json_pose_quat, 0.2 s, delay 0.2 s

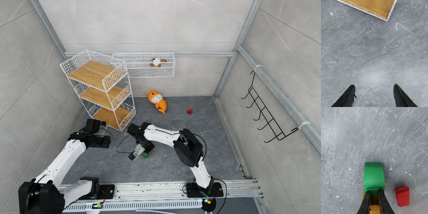R 219 31 67, 2 3 -100, 72 69 3, 11. L 246 281 125, 37 -4 -93, -9 -100 0, 56. Camera -135 -50 904, 65 -1 -76, -2 -100 0
{"right": {"position": [0.219, 0.031, 0.067], "rotation": [0.001, 0.391, 0.920, 0.017], "gripper": 0.011}, "left": {"position": [0.246, 0.281, 0.125], "rotation": [0.011, 0.981, -0.044, 0.189], "gripper": 0.056}}

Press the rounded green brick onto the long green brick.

{"right": {"position": [0.216, 0.017, 0.040], "rotation": [-0.005, 0.391, 0.918, -0.058], "gripper": 0.010}, "left": {"position": [0.247, 0.280, 0.126], "rotation": [0.012, 0.981, -0.044, 0.190], "gripper": 0.057}}
